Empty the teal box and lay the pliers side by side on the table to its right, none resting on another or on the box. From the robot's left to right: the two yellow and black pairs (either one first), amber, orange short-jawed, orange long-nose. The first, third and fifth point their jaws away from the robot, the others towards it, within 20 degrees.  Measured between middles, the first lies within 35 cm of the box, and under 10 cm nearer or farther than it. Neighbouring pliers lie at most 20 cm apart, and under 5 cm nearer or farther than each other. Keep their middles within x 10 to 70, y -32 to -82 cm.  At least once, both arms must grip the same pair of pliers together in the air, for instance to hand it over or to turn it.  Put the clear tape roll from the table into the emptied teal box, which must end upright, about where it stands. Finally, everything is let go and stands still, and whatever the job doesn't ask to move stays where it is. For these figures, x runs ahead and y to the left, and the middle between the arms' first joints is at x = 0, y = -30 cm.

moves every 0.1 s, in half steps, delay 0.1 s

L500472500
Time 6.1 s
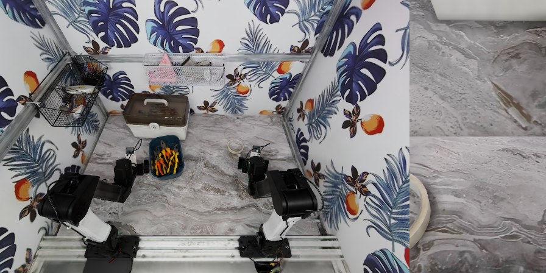C552 R562708379514546588599496486093 L414705378489543590599511507093

L502446500
L510420501498500498500
L520408504496500496500
L542432495483500493500
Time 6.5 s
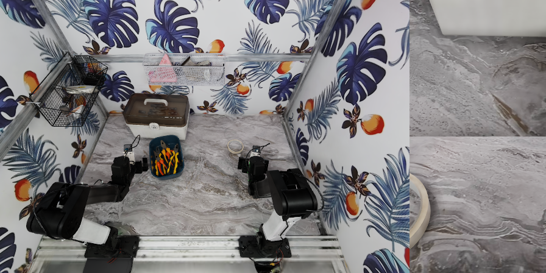C552 R562708379514546588599496486093 L415697378490542590599511507093

L555462484471500492500
L564488475463498491500
L564498471461496491500
L564496469461494491500
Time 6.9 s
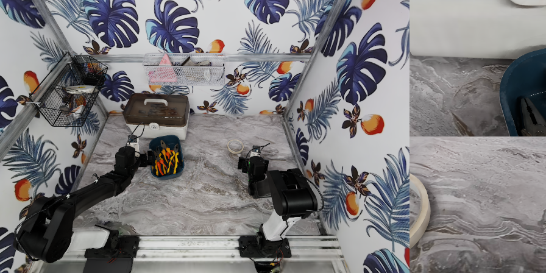C552 R562708379514546588599496486093 L424687378494547588600507503093

L562492469463492489500
L562490471463490489500
L562496471463490491500
L562498469461492491500
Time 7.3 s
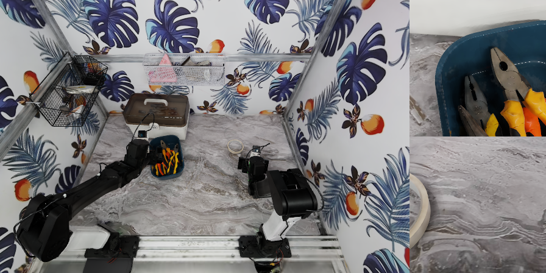C552 R562708379514546588599496486093 L439683375500562578600500500093

L556498470463492493500
L536498475471492494500
L532500475476492496460
L528502476478494496460
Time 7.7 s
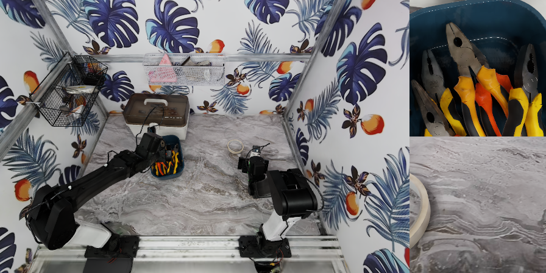C552 R562708379514546588599496486093 L449681373501573568600496502083

L535496481479496494478
L531492486483498493500
L523494486488498495500
L519496486488498497500
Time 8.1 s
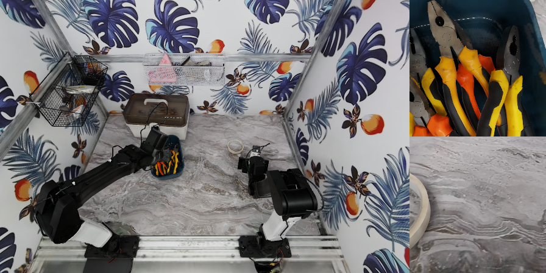C552 R562708379514546588599496486093 L454681371502578562600494504052

L519496488490500497500
L521494492490500497500
L519494492492500497500
L520494494492500497500
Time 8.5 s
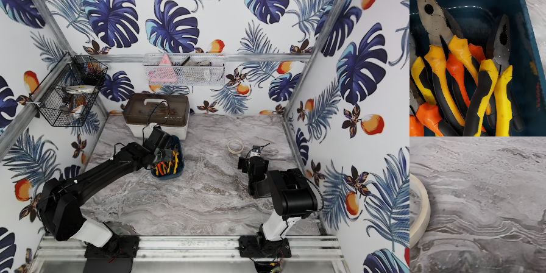C552 R562708379514546588599496486093 L456680370503581559600492505052

L519494492492500497500
L514494495494500498500
L510494495
L506494496
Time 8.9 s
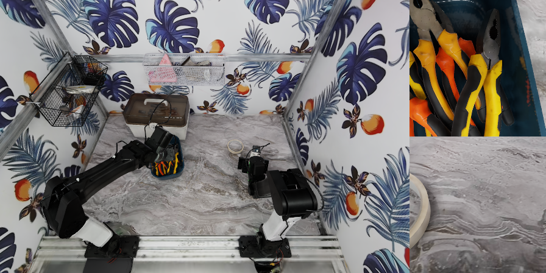C552 R562708379514546588599496486093 L458680369504582557600491505052

L506494498
L508494497
L506496500
hold
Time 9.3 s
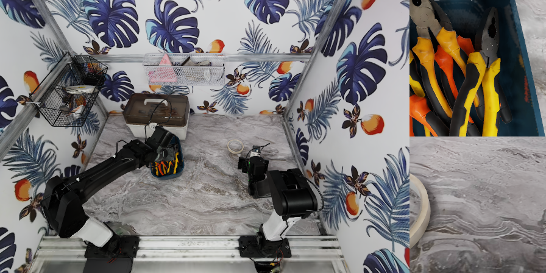C552 R562708379514546588599496486093 L459680369505583556600491505052

hold
hold
hold
hold
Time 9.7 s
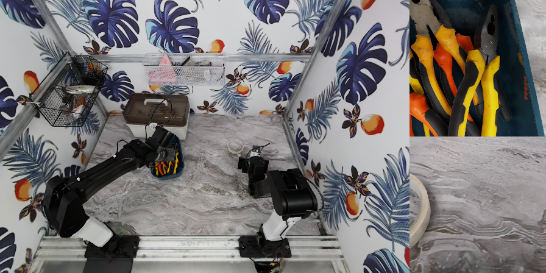C552 R562708379514546588599496486093 L459680369504583556600492505052

L500520522502500502490
L499540542502500504490
L499540542502500504495
L502540556506500502500
L503532568510500499500
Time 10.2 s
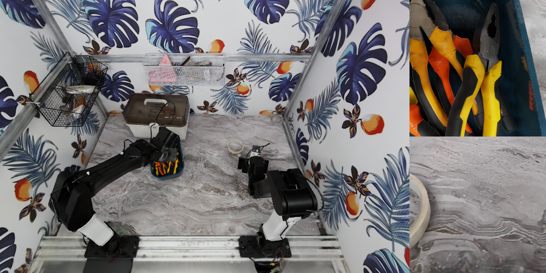C552 R562708379514546588599496486093 L460685371503584554600494505043

L506540578512500501500
L506548580512502501500
L508548578512502501500
L506546576512502499500
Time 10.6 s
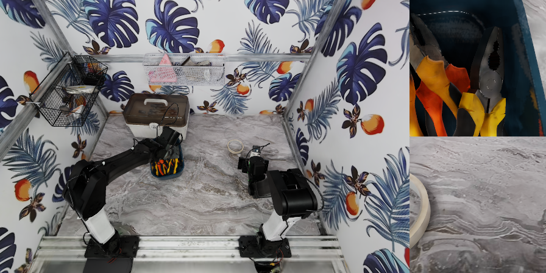C552 R562708379514546588599496486093 L461695381501584555600495505043

L505526560512502499500
L502520552510502497500
L500518548510502497500
L499512540508502497500
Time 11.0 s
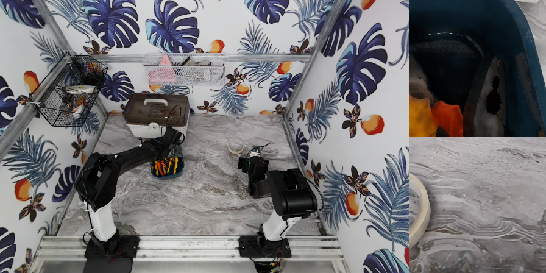C552 R562708379514546588599496486093 L462702388501583556600496505043

L495520537506500500500
L496520532
L496512530506500500500
L494512529
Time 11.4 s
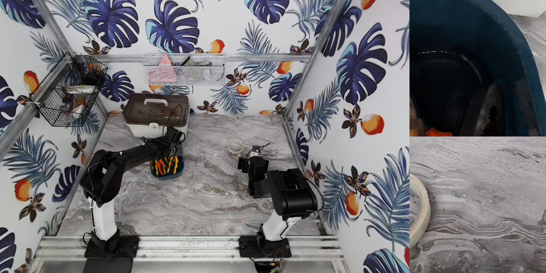C552 R562708379514546588599496486093 L462706391501582557600495505043

L494510527
L494508527
L494510525
L494510525
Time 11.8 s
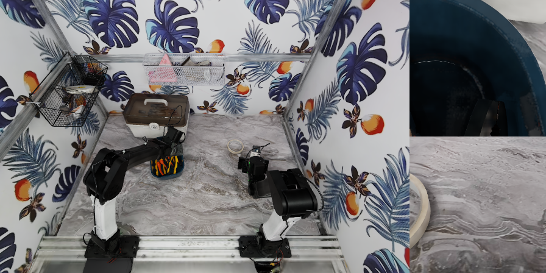C552 R562708379514546588599496486093 L462708394501582557600495505043

L496512522
L499514516
L505518510502502498500
L507520510
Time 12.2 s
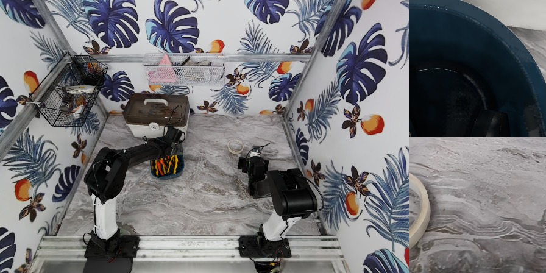C552 R562708379514546588599496486093 L462708395501582558600495505042

L505520510
L505518510
L503518508
L503518508
L503518508
L503516508
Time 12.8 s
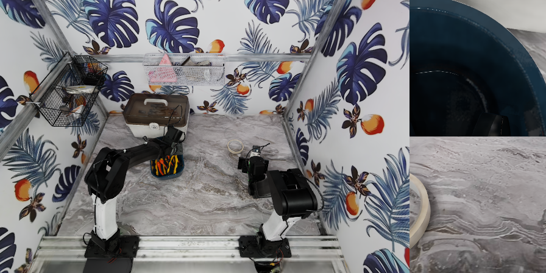C552 R562708379514546588599496486093 L462709395500581558600496505042

L504516506
L504516504
L504516504500502498494
L502516504500502498494
L502512502
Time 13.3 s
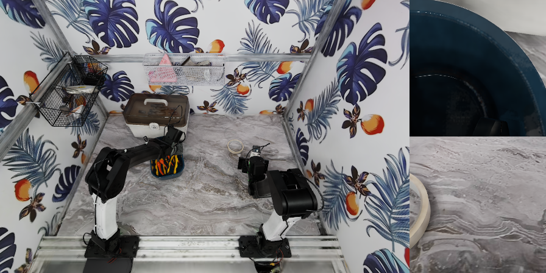C552 R562708379514546588599496486093 L462709396501581558600496505039

L500506498
L500506498
L500506498
L500506498
L500506498
L500506498
L500506496
L500506496
L500506496
L500506496498502500465
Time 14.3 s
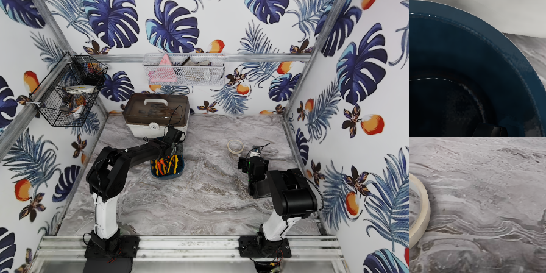C552 R562708379514546588599496486093 L463710396501581559600495505036

L500506496498502500465
L500506494496500500476
L500506494496500500476
L500506494498500500476
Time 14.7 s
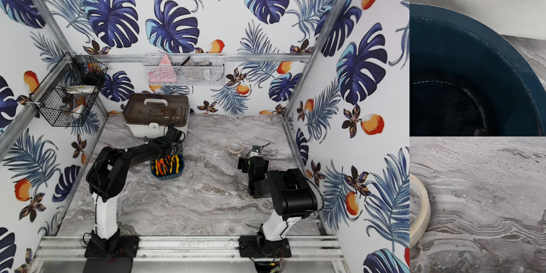C552 R562708379514546588599496486093 L462710397502581559600495504025

L500504494
L498504494
L498504494
L498506494
L498504494
L498504494
L498504494
L500504494
R489478487504490500486 L499476490
R476454474510482501486 L499448486
R465438459516472501492 L498422480496500500490
R456432453518464501500 L498396476
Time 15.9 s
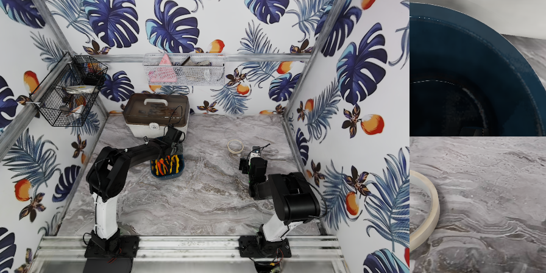C552 R560704376510543590599497490080 L463710396502582558600495504025

R450442450518460499500 L508374469491496493490
R446450446516458497500 L520350468491494485490
R459470463510468497500 L520364472495494482490
R459472461512468497500 L533380459486494475490
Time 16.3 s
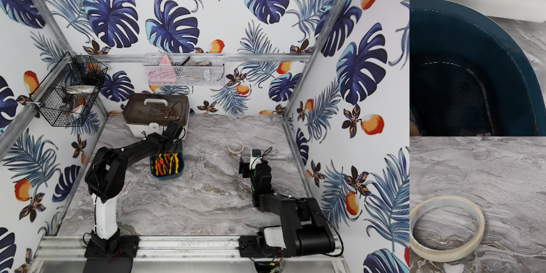C552 R555694370496533594600497505080 L462705394501586551600497505025

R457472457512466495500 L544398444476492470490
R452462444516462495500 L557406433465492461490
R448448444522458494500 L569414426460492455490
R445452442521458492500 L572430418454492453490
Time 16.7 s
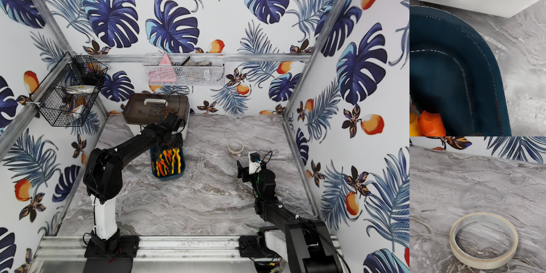C552 R548686363480523595597494522080 L467693390510590542598485509013

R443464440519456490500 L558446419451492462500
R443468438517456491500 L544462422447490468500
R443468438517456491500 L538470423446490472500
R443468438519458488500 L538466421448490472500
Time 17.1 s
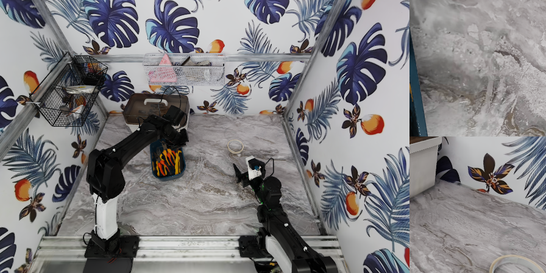C552 R542677356463510593592487538080 L478685384529592527593467515000

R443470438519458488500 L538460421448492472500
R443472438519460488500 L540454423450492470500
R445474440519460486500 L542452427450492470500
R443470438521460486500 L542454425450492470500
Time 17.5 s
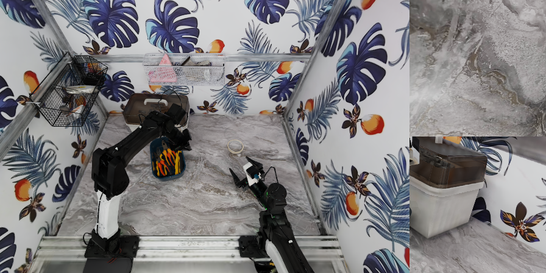C552 R534666346445496583581473552080 L486682375545589504585456529000

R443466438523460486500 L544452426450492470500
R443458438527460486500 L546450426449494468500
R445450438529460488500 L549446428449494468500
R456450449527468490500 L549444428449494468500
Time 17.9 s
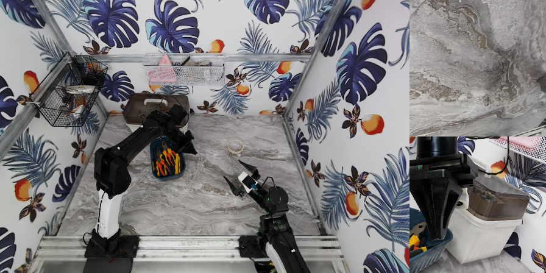C552 R526661337429490570568461563080 L493678367559579486576451543000

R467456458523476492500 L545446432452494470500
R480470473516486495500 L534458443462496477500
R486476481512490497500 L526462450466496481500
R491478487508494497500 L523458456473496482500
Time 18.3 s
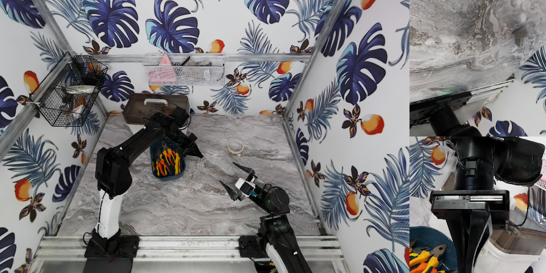C552 R522657332422487561559453566080 L499675361569567474568450554000

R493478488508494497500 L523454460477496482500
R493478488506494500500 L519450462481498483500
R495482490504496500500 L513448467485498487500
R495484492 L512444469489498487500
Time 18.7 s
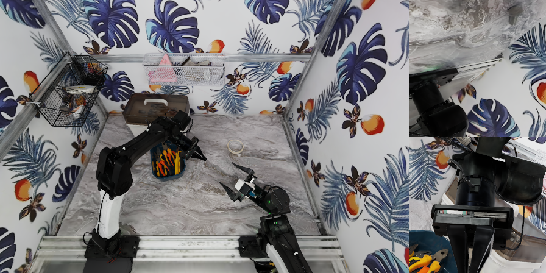C552 R521656331420486559557450566080 L503675357575558467563454562000

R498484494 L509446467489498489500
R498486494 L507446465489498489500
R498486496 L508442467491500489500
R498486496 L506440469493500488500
